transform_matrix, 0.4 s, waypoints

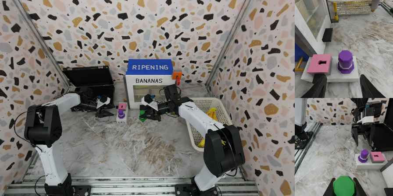R 321 -45 208, -3 92 -39, 100 1 -5, 29. L 407 143 113, 2 -90 -44, -100 -1 -3, 56. Camera -60 -57 795, 64 -2 -77, -1 -100 1
right matrix: 0.038 0.999 -0.025 0.321 0.393 0.008 0.920 -0.045 0.919 -0.045 -0.392 0.208; gripper: 0.029
left matrix: -0.019 -1.000 0.022 0.407 -0.436 -0.011 -0.900 0.143 0.900 -0.027 -0.435 0.113; gripper: 0.056

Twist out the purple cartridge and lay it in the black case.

right matrix: 0.062 0.997 -0.046 0.317 0.385 0.019 0.923 -0.045 0.921 -0.075 -0.383 0.204; gripper: 0.000
left matrix: 0.017 -1.000 0.017 0.402 -0.427 -0.023 -0.904 0.142 0.904 0.008 -0.427 0.115; gripper: 0.055
